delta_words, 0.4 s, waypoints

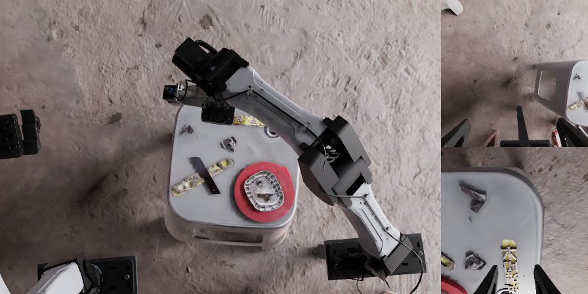R -3 1013 285, -1 100 2, 13 -2 99, 41. L -349 755 184, -4 90 44, 100 1 8, 95. Camera 1065, 0 98 19, 100 0 0

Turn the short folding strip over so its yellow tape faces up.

R right 2 down 1 near 8 tipnear 2 ccw 1 tipright 2 close 1
